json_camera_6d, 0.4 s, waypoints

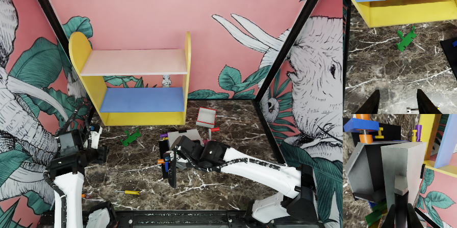R 76 152 737, -10 -2 100, -12 -99 -3, 15. L -298 153 729, 7 0 100, 99 8 -7, 50. Camera 878, 0 -64 -77
{"right": {"position": [0.076, 0.152, 0.737], "rotation": [-0.988, 0.122, -0.093, -0.119, -0.992, -0.033], "gripper": 0.015}, "left": {"position": [-0.298, 0.153, 0.729], "rotation": [0.077, -0.997, -0.003, 0.994, 0.077, -0.071], "gripper": 0.050}}

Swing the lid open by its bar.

{"right": {"position": [0.061, 0.037, 0.741], "rotation": [-0.985, 0.144, -0.096, -0.141, -0.989, -0.038], "gripper": 0.000}, "left": {"position": [-0.298, 0.153, 0.729], "rotation": [0.077, -0.997, -0.003, 0.995, 0.078, -0.070], "gripper": 0.050}}
